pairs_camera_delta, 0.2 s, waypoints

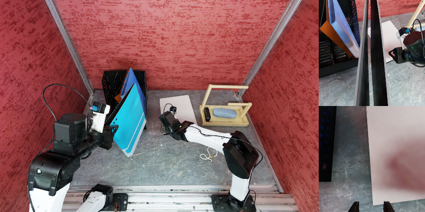R 46 115 920, -18 -3 98, 97 14 18, 27. L -174 79 582, 34 -24 91, 93 21 -29, 21. Camera 895, 2 -63 -78

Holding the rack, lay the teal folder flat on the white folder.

R: position x=+29 y=-33 z=-30 rotation rx=+6.3 ry=-1.5 rz=-1.8 grip=-1 | L: position x=+12 y=+0 z=-2 rotation rx=+3.9 ry=+2.8 rz=+4.8 grip=-21
